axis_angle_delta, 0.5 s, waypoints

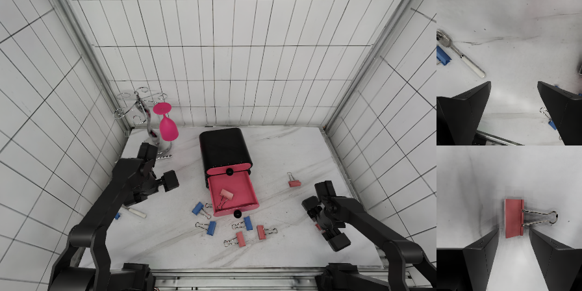R 193 -338 19, 8 -19 -98, -93 -36 -1, 42. L 279 292 136, 19 4 -98, 39 -92 4, 67. Camera -41 58 802, 64 0 -77, 0 -100 0

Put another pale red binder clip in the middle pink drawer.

right position: 0.0 0.0 -0.8; rotation: 0.14 0.72 0.68 0.3; gripper: 1.0
left position: 0.1 0.1 -0.1; rotation: 0.85 0.52 -0.09 0.1; gripper: 6.8
